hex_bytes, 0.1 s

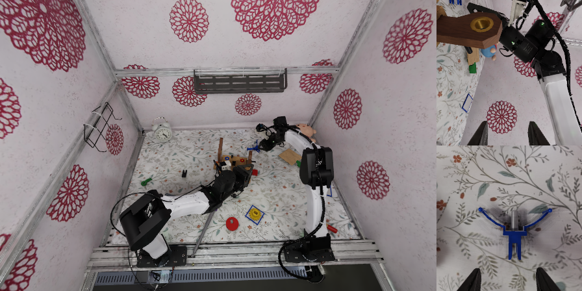R 248 811 679, -38 85 37, 71 2 70, 47. L 133 672 425, 71 17 68, 5 -98 18, 36. Camera 891, -1 77 64, 100 1 0

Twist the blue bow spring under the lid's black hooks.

8028038098007FF80982D800800800800800800A10
